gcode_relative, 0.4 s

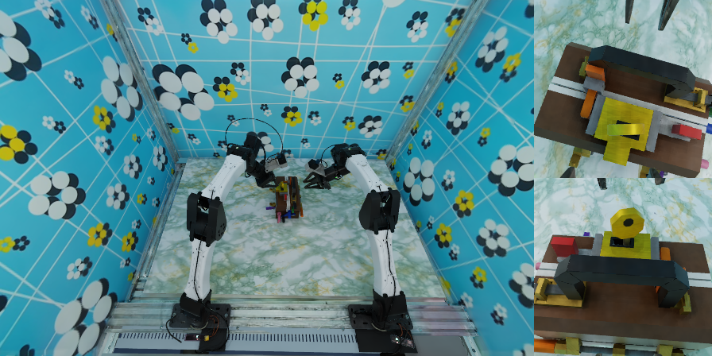R 469 -90 146, -7 84 -53, 100 9 1, 28. L 461 50 176, 13 -62 -78, -96 -26 4, 44. Camera -118 69 883, 64 1 -77, 1 -100 -1

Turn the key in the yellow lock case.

T1 G91 G1 X0.0 Y0.0 Z0.0 A0.0 B0.0 C0.0 S28.9
T2 G91 G1 X0.1 Y-7.3 Z-12.2 A-0.5 B-0.2 C-0.3 S44.1
